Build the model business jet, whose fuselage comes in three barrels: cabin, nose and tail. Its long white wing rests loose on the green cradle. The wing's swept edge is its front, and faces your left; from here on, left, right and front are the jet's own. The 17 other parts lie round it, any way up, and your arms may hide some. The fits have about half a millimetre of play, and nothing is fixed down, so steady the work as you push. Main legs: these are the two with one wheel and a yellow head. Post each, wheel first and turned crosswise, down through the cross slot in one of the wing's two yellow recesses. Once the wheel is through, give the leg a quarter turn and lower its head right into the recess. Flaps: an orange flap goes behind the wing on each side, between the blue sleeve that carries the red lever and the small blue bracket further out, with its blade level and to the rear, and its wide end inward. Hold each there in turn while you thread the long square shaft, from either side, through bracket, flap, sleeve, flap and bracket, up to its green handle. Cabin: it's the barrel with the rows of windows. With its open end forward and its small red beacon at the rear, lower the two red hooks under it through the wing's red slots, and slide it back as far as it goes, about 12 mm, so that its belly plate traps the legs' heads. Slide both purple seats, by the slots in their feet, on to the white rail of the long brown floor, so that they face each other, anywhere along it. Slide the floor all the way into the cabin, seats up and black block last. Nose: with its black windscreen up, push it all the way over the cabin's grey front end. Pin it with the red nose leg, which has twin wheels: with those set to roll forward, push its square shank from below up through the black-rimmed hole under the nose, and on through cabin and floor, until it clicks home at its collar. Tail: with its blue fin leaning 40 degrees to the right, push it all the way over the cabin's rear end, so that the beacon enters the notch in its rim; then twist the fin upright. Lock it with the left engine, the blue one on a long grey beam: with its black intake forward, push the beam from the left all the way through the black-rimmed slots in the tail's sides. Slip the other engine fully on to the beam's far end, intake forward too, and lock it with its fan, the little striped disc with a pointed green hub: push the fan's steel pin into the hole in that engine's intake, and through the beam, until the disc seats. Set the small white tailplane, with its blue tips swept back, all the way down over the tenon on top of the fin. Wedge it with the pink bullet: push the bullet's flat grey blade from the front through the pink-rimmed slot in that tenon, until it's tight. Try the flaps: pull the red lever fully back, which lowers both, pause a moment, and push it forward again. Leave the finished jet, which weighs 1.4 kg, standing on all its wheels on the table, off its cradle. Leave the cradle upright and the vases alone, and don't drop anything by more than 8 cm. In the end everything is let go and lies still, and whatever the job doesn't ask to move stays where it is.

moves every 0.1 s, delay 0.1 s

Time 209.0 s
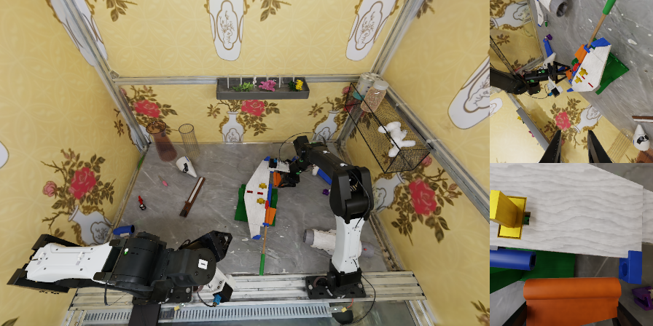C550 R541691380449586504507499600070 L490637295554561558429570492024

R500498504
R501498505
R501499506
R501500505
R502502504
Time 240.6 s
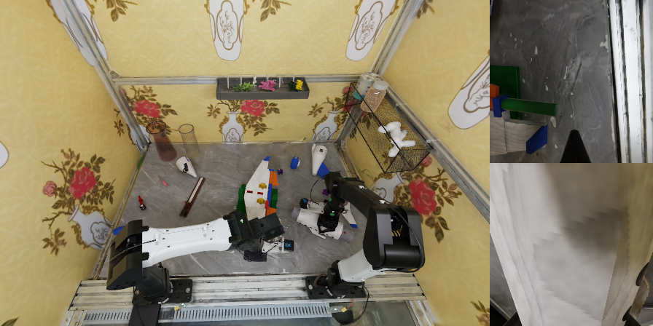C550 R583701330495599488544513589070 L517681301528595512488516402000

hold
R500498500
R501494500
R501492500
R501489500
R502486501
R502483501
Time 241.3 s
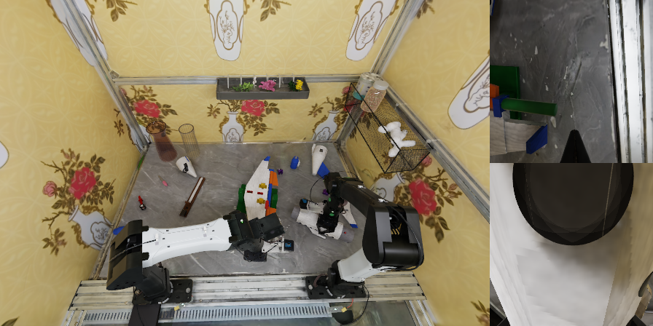C550 R583702330495599487543514589075 L517681301528595512488516402000

R502481503
R502481503
R502480502
R502480502
R502479502
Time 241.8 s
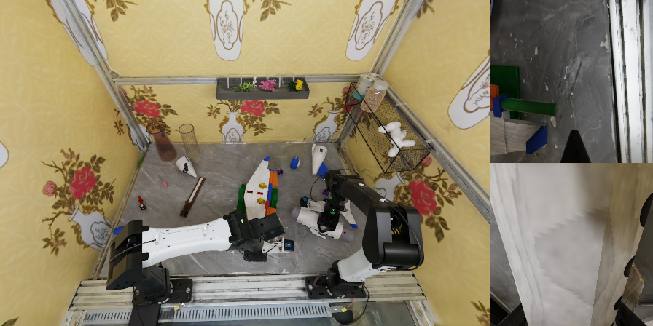C550 R583699331495599486543515589075 L517681301528595512488516402000

R502479502
R502479501
R502479501
R502479501
R502479501
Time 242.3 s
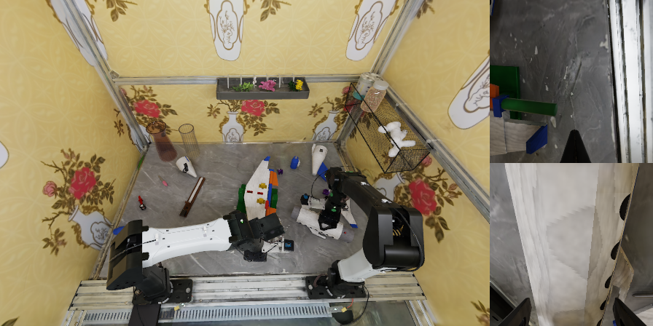C550 R583695332495599486543515589075 L517681301528595512488516402000

R502479501
R503474499507500502500
R504468498512499503500
R504468494518499506518
R502473491521498508518
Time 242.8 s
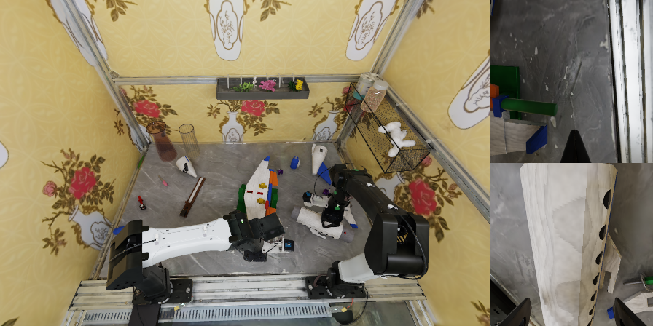C550 R585688332494600496543506590082 L517681301528595512488516402000

R500484488521497509510
R499491491522496510500
R499495496524495510500
R499496499526495510500
R498499501527494510500
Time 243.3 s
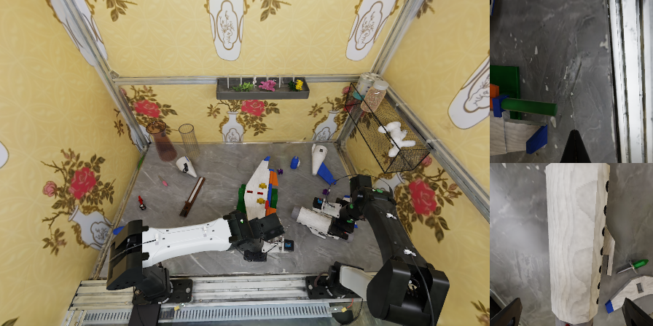C550 R587686325484597520544488589092 L517681301528595512488516402000

R497499502526494509500
R496498505522493507500
R496497507519493505500
R496497507517494505500
R497498505517495504500
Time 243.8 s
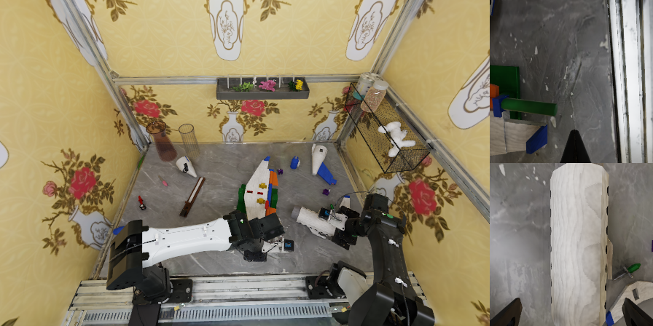C550 R587689324475589539543474587092 L517681301528595512488516402000

R498498504516496504500
R498497504516496504500
R498494505512496503500
R497493506509497502500
R496491507507497501500
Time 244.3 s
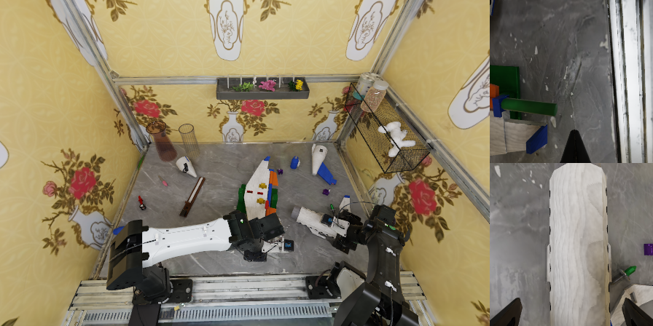C550 R588691323471583548542466584092 L517681301528595512488516402000

R497492506506498501500
R497493505505499501500
R498493504505499501500
R498494503504499501500
R499496502
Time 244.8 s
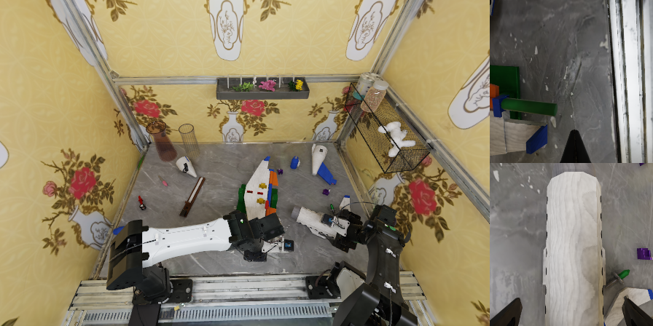C550 R587690324470581551541463583092 L517681301528595512488516402000

R499498501
hold
hold
hold
R498509506
R495516511501501499500
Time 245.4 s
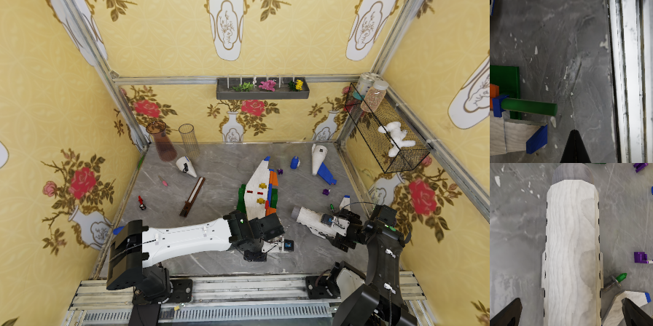C550 R586689324469580552541462583092 L517681301528595512488516402000

R494519512
R497518512500503499500
R501515513500504498500
R503514513500504497500
R503514510499504497500
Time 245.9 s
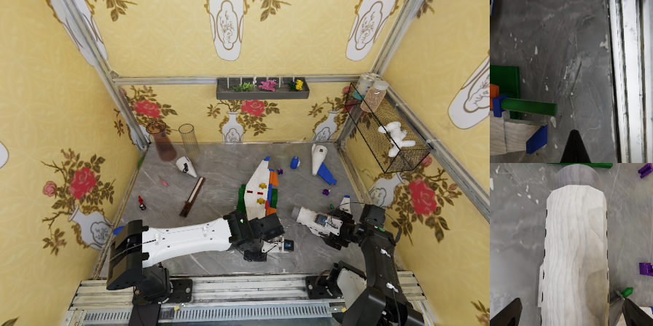C550 R582695328467578553539461583092 L517681301528595512488516402000

R504512508499504497500
R503511507499504498500
R503511507498504498500
R502512507498504498500
R503510506498503498500
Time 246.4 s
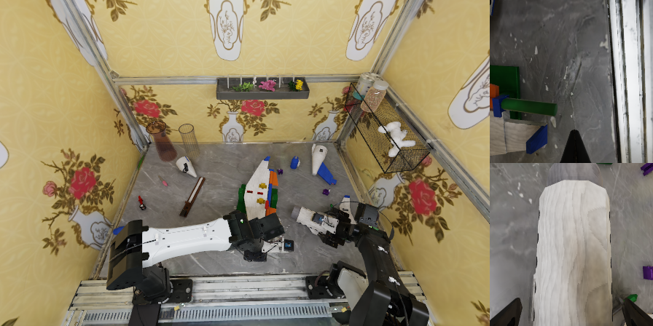C550 R581698331468579553540461583092 L517681301528595512488516402000

R504508503499503498500
R504505502499503498500
R504505501499503498500
R504504500498503498500
R503504500498502498500
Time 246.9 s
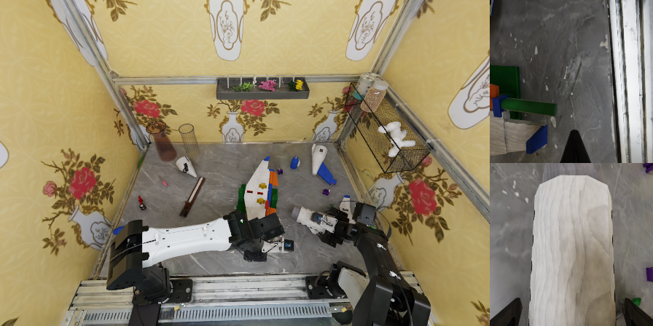C550 R582700332468579553541461582092 L517681301528595512488516402000

R502504499498502498500
R502503499499501499462
R501502499499501499462
R501501500500501500479
R500501499499500500487
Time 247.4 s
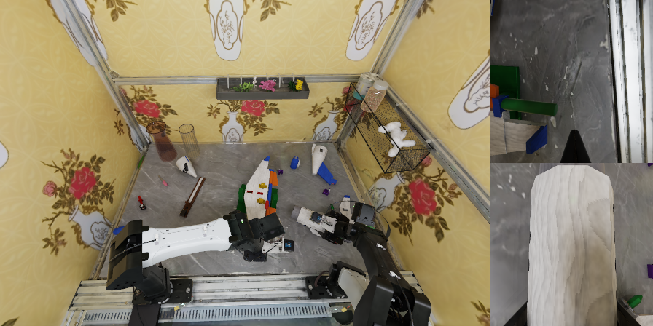C550 R582700332470580553541461582068 L517681301528595512488516402000

R500501499499500500487
R500501499499500500487
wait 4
R500488499 L485483505505500502500
R500476499 L471466509509499503500
R501458500 L466454522516498506500
R501442503 L469446533520498506500
R497433514505498501490 L487463542520498506500
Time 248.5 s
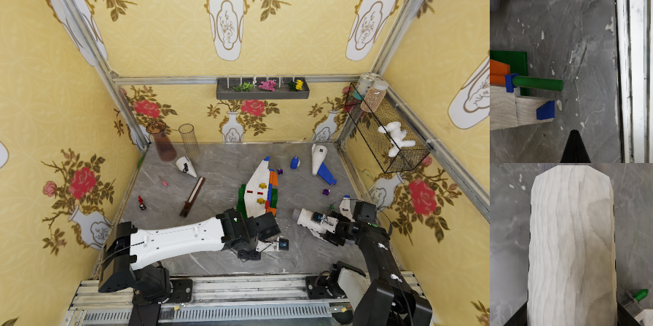C550 R583695329471584547542467584068 L510672305523595523488526404000

R491435520505497502490 L497487547518498509500
R486444520503495504490 L506503545515498510500
R480454523499495505490 L515514542513499509500
R478458529498495506490 L522514540512499506500
R474458534499495506490 L527511540511499502500
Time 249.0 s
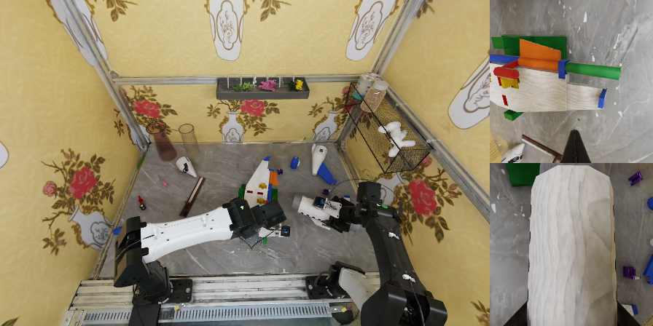C550 R578679335467585541537472588068 L512674319510592538486539409000

R472460536500496506490 L532510540511499501500
R470461536500497505490 L532511540511499500500
R468463535500497505490 L532513539510499500500
R466466534500497505490 L522507529508500499500
R464468532500497505490 L513499520506500498500
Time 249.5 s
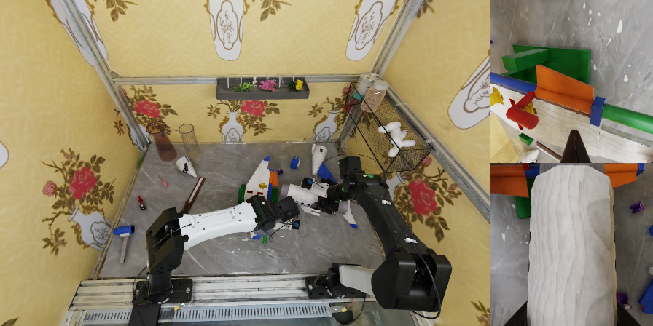C550 R567671347463588530531482593068 L522683331506589546484546413000

R462470531500497505490 L506492513505500498500
R459472528500497505490 L505490510504499498500
R457473527500497504490 L504491509503499498500
R456474525500497504490 L504492508503499498500
R455477522500498504490 L502496507
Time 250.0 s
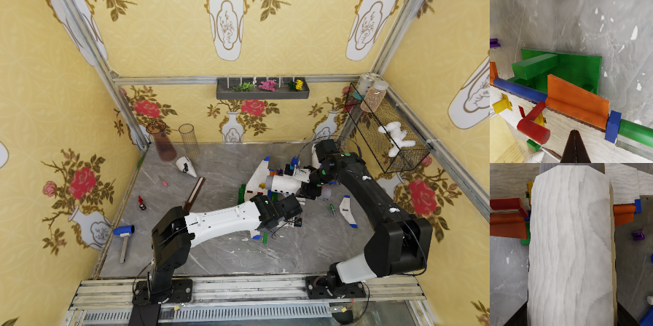C550 R551667355461590519525490596068 L524681333507587548484549414000

R455479520500498504490 L501498505
R454480517499498504490 L501499503
R453482515500498504490
R452483513500498504490
R452484510500498504490
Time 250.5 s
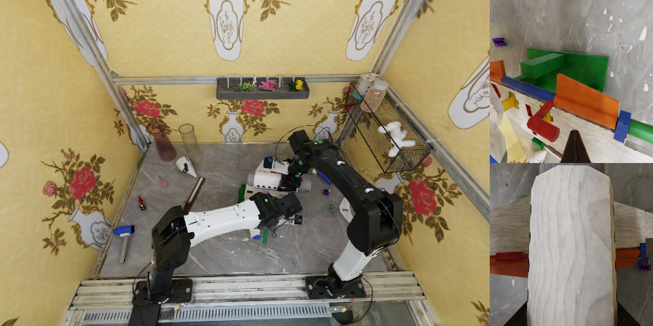C550 R534667360463592511520496598068 L524680334507587550485550415000

R452485508500498504490
R456486507501498505490
R462486505501499505490
R468485505501499505490
R474483506502500505490
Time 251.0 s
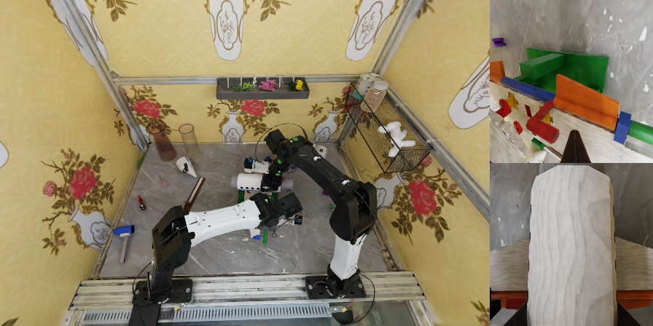C550 R519669360464593505517501599068 L524681334507587550485550415000

R481487506503500505490
R487490505503499505490
R489492505504499506490
R490495506504499506490
R489497506504499506490
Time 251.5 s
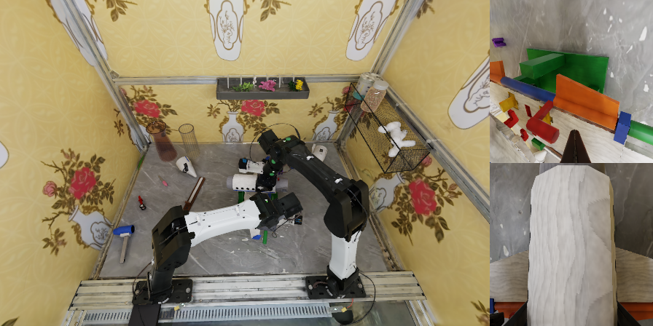C550 R516670360465593504518502598068 L524681334507587550485550415000

R489497505504499506490
R488496506504498506490
R488493506504498506490
R490491505504498506490
R490490505504498506490
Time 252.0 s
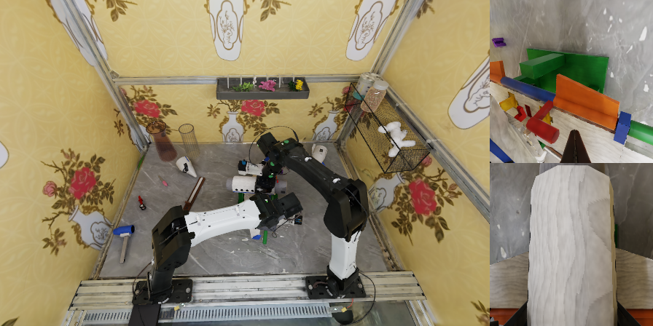C550 R515672360465594504518503598068 L524681334507587550485550415000

R490490505504498506490
R490489505504498506490
R490489505504498506490
R491490504504498505490
R492490503503498505490
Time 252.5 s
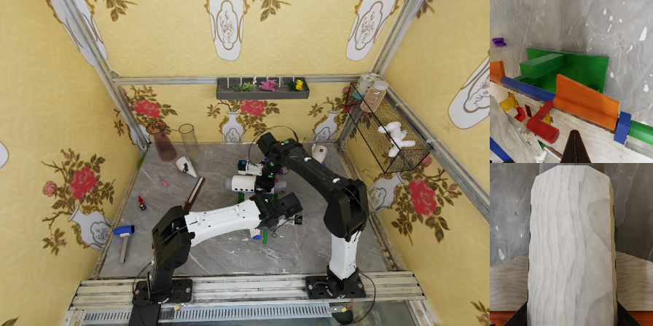C550 R514672361464593506518501598068 L524681334507587550485550415000

R494491501502499504490
R496492501501499503490
R498493500
R499493500
R499494501
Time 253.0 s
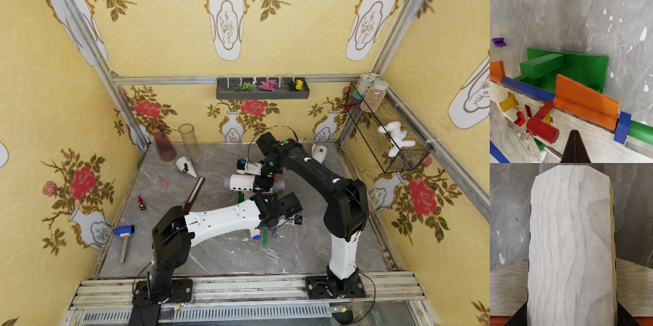C550 R513672361461592505517501599068 L524681334507587550485550415000

R500494501
R500495501
R501497500
R501498499
R501499499
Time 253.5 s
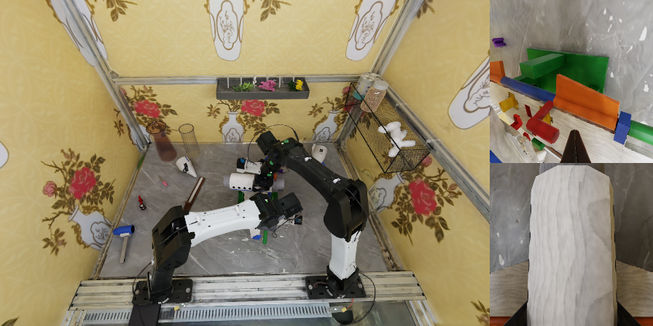C550 R513671361461592506516501599068 L524681334507587550485550415000

R501499499
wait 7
R500502500
R500505501
R500506501
R500506501
R500506500
R501506500
R501506499
R501506499
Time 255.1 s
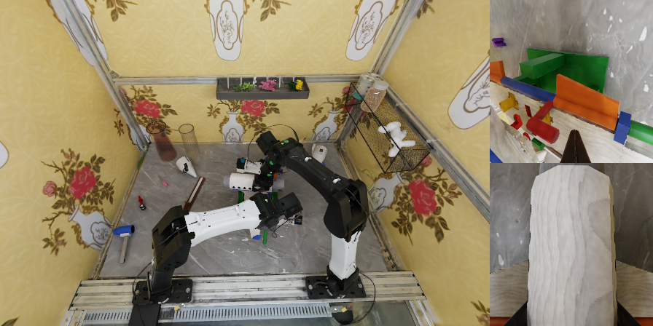C550 R512671362460591507516500599068 L524681334507587550485550415000

R501505499
R501502500
hold
hold
hold
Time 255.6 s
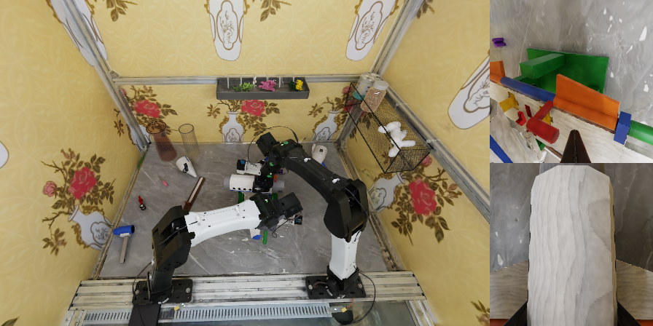C550 R513672361460592506516500599068 L524681334507587550485550415000

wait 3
R500502500
R500504500
R500505500
R500505500
R501504501
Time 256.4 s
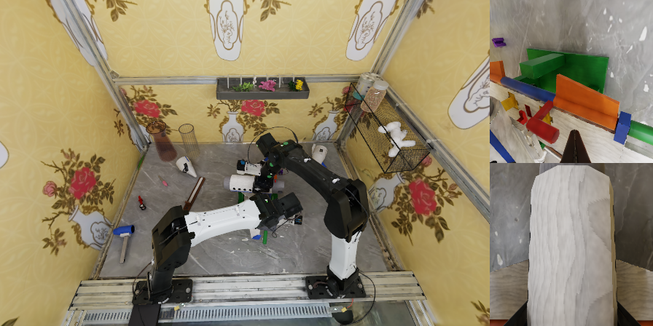C550 R513673361461592506516501599068 L524681334507587550485550415000

R502504502
R502504502501501501490
R503504501
R502505500500500502490
R502505500500500503490
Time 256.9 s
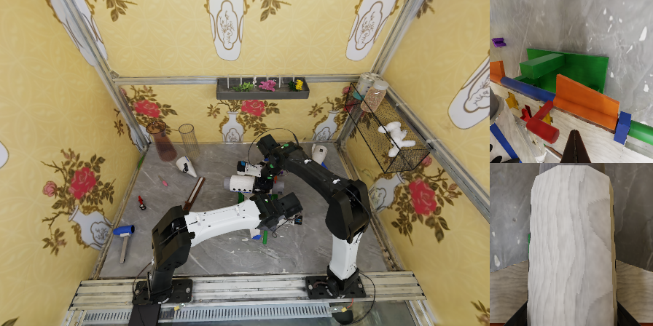C550 R513674361459591508516499599068 L524681334507587550485550415000

R502506500499500504490
R502505500499500504490
R501503501499500503490
R501501500
hold
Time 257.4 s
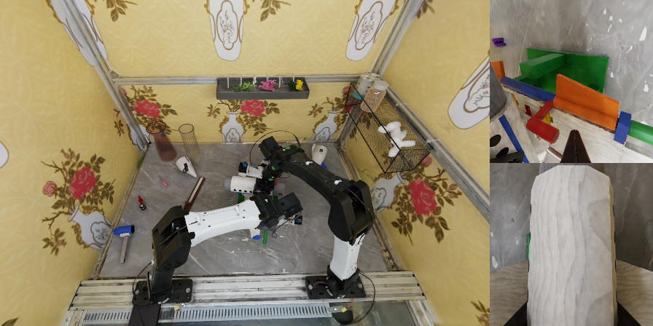C550 R513676361457590508516499599068 L524681334507587549485550415000

hold
R501502500499500503490 L500505500
R502504500500500504490 L500510500500500499500
R502505500500500505490 L500515500
R502505500501500504490 L499518500
R501506500500500504490 L501515501
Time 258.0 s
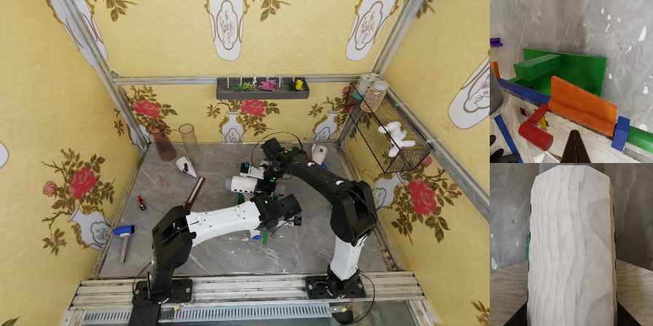C550 R514677361453588508516499599068 L523684334507587549485550414000

R501506500500500503490 L502515501
R501507501 L501516501
R501506501500500503490 L501518501
R501505500 L501514501
R500505501 L499513500
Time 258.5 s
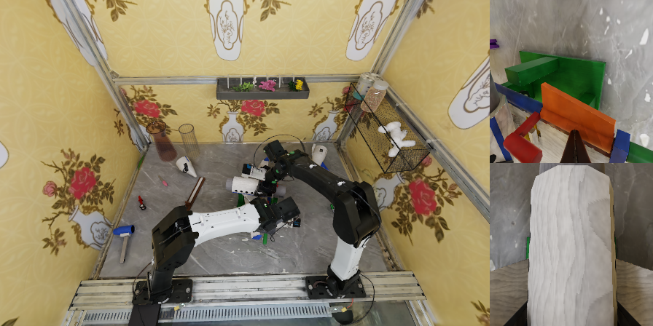C550 R514678361449586509516499599068 L524687334509586551486551415000

R500504501 L497513499
R500504501 L497513499
R500504501 L496513498
R502504500499500499490 L496513498
R505505499499500498490 L496513498498501502500
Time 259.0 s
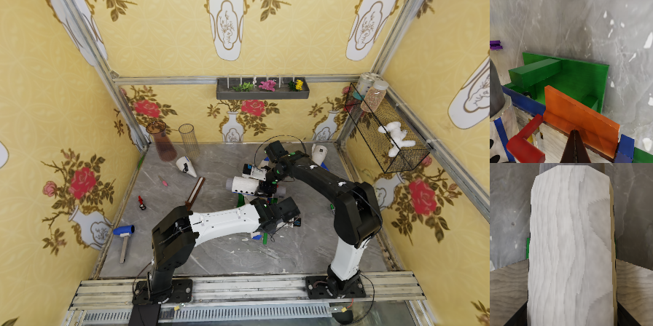C550 R514678361449586509516499599068 L525687335510585552487553416000

R508505499498501497490 L495512497497501502500
R510506498498501496490 L495512496497501503500
R512506497497501495490 L495512496496500503500
R514506497497501494490 L495512496496500503500
R514506497497502494490 L495512496496500503500
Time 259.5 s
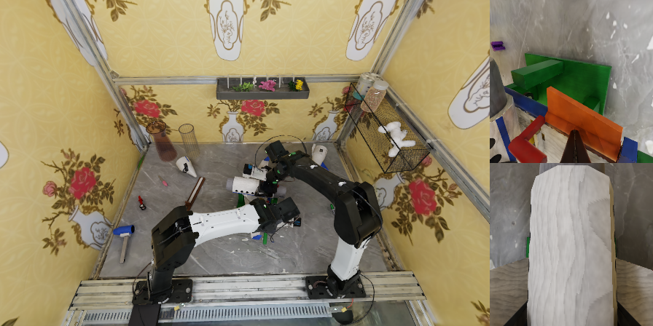C550 R515679361449585509515499599068 L525687335510584553487554417000

R513506497497502494490 L495512496496500503500
R511506497498502495490 L495512496496500503500
R510506497498502495490 L495512496496500503500
R510506497498502495490 L495512496496500503500
R510506498498502495490 L495512496496500503500
R510506498498502495490 L495512496496500503500
R510506498498502495490 L495512496496500503500
R509505498498502495490 L495512496496500503500
R508505498498502496490 L495512496496500503500
R508505498498502496490 L495512496496500503500
R508505498498502496490 L495512496496500503500
R508505498498502496490 L495512496496500503500
R507505498498501496490 L495512496496500503500
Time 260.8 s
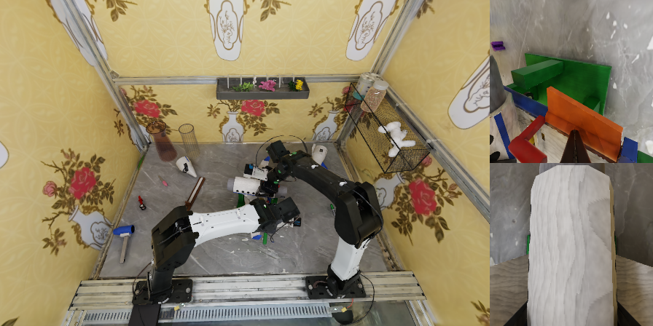C550 R516679361449586508516500599068 L525687335510584553487554417000

R507504498498501496490 L495512496496500503500
R505504498498501497490 L495512496496500503500
R500503499 L495512496496500503500
R500503499 L495512496496500503500
R500503499 L495512496496500503500
R500503499 L495512496496500503500
R500503499 L495512496496500503500
R500503500 L495512496496500503500
R501503500 L495512496496500503500
R500503500 L495512496496500503500
R500503499 L495512496496500503500
R500503500 L495512496496500503500
R500502499500500499518 L496499494496501503500
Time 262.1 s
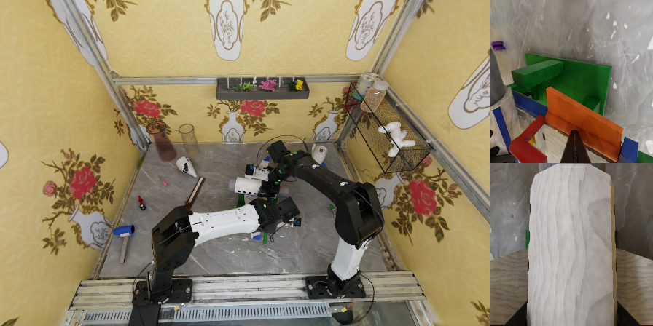C550 R518679360452587508516500599068 L525687335510584553487554417000

R498501499500500500518 L497486493496501503500
R496499500501499501514 L491476492496498502500
R485494504504497507500 L488465491497494501500
R485490505504496508500 L477463493499486497500
R487487505504496508500 L470460494501479493500
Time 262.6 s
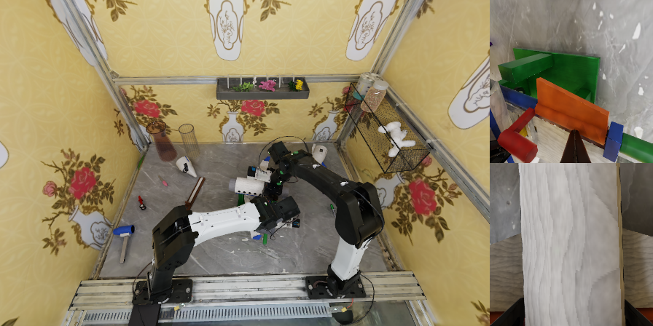C550 R522681359459591507520502598085 L521686332504589546487546412000

R488485505504496508500 L464461494503474490500
R488483506505496508500 L460459495504471488500
R486480506506495509500 L460460497505470487500
R484478505506494510500 L460462499506469488500
R482475506507493511500 L461465500506469489500
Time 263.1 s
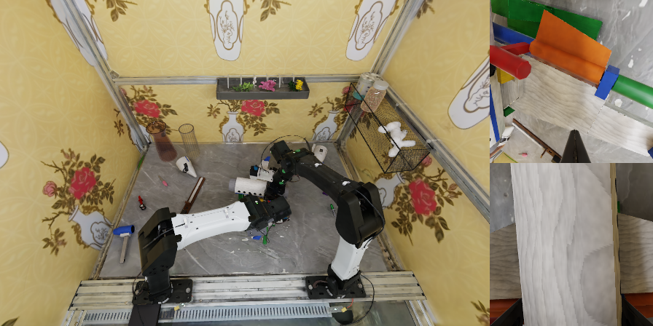C550 R526680359463593505523504597085 L508681328496591542517542411000

R481473506508493512500 L461467500507469489500
R480473507509493513500 L461469501507469489500
R480472508509494513500 L461469502507470489500
R480472508509493513500 L462470503507470489500
R479472509509493514500 L463471503507470490500
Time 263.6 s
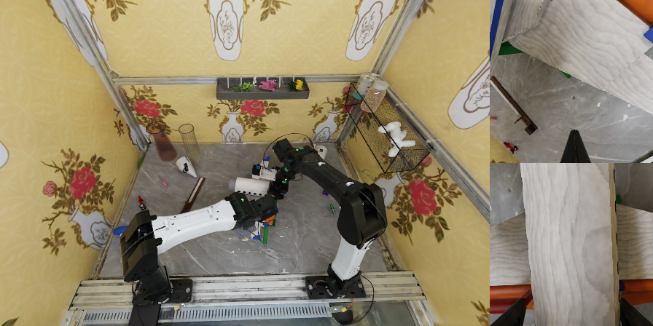C550 R528677358464593504523504597085 L494678326488591539550540423000

R479472509509493514500 L464474502507470490540
R479472508509493514500 L465476502506470490540
R478471508509493514500 L465478502506471490528
R478471508509493514500 L465478502506471490500
R479466514508496513500 L466480503506471490500
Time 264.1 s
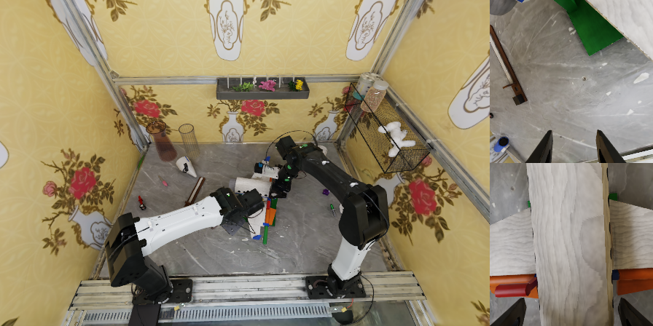C550 R530674357464593504523504597085 L482676326481592534576535446041

R480462519508499512500 L467481503506471490500
R481460523507502512500 L468483504506472490500
R483466523504504510500 L469484504505472491500
R486473530500510507463 L471485505505473491500
R488476537497515506463 L472485505506473491500
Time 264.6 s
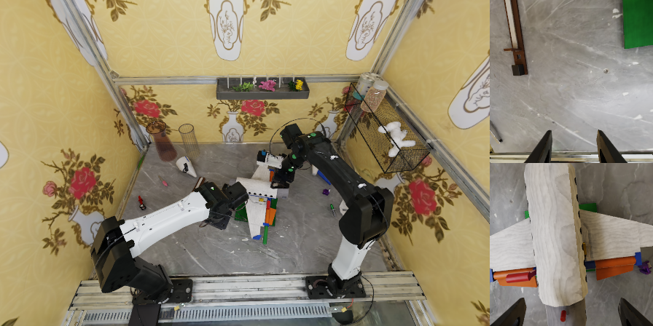C550 R532660363464593511530501595069 L470677327478594525593528476041

R486484531498512506480 L479485504506481493500
R488493531498514506500 L480486504506480493500
R490500532497516505500 L479487506506479493500
R492505542498520505500 L474490508506475493500
R494511548499522504500 L473490509506474493500
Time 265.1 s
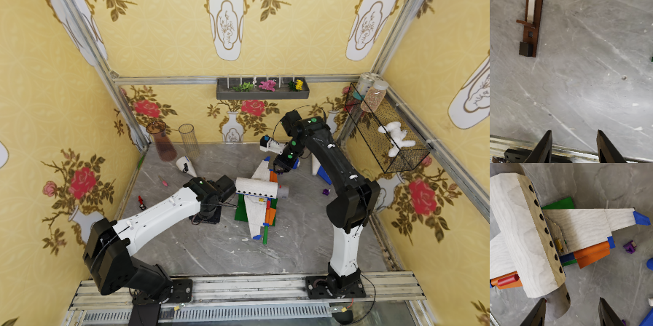C550 R536656374472595514553503585049 L462679328477596517597522503041

R496518546500523504500 L475491511507474492500
R496521546500523504500 L477491512507474492500
R496525545502523505500 L479492513508474492500
R495527548503523505500 L481493514508475493500
R490521539505517506500 L486491512508482495500
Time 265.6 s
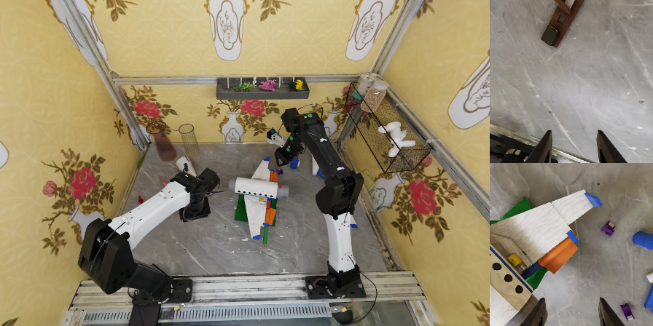C550 R544665385486598514578502563049 L452682331480598508592516536041

R488524541507515507500 L487492513508483495500
R489527541508515507500 L487494513507483496500
R489529542508514508500 L487495513506483496500
R489538542507514507500 L487496514506483497500
R488544541507513507500 L488498514505484497500
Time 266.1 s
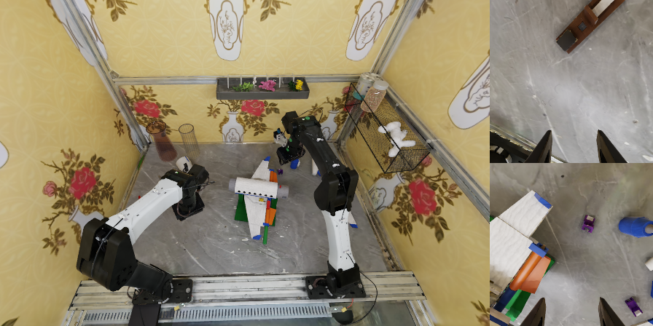C550 R549674393493598516590499543049 L448684334485599505583510555041

R488549540507512507500 L487499514505483498500
R484538536509508508500 L490496512505487499500
R484538537510507508500 L490496512505487499500
R484539537510508508500 L489496513506487499500
R486545539510509508500 L487498515505484498500
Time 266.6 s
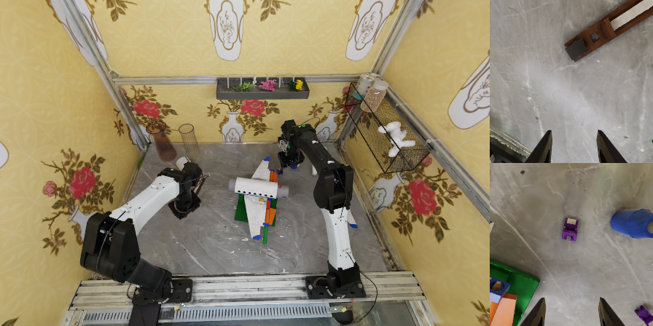C550 R553687397500599516596496528049 L444687336489599502572507569041

R484541535509506508500 L489496513505488499500
R482529530509503508500 L488499515505484498500
R478515526510500509500 L486502519505481498500
R476507524510498509500 L484504522505477497500
R476507522509497509500 L485504522504479498500
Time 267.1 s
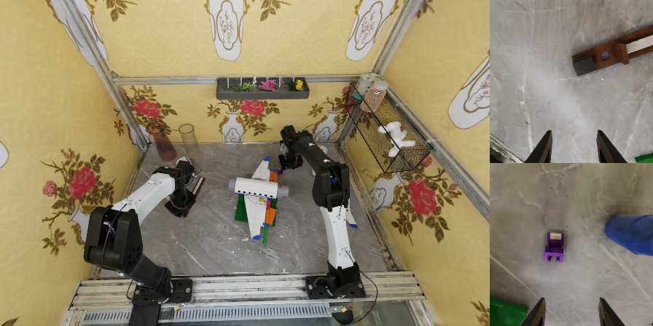C550 R555696401502599517598494520049 L439692340494600498555506583041

R476506520508496509500 L488500521505482498500
R476506520508496509500 L493493518506488500500
R478506519508496508500 L494491518507489500500
R481506517507497507500 L494489519508491501500
R484505514505497506500 L492490519507490501500
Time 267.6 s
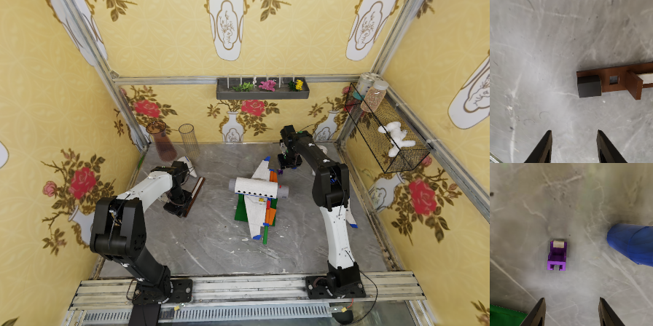C550 R553697403499598520598497520049 L437697343498600495540505592041

R487501512505498504500 L492490519507491501500
R492498509504498503500 L492490519506491501500
R496494507504499501500 L492490518506491501500
R499494504 L493489517506493502500
R501495502 L494487515506495502500
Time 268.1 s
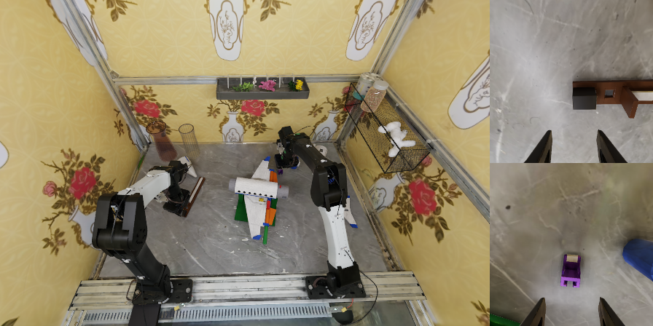C550 R549699406494597523598500522049 L435699345501600495530505595041

R501496501 L496485513506497503500
R501496500 L496485513507498503500
R501496500 L495485512506498503500
R501496500 L495485511506499504500
R501496500 L495486509505499504500
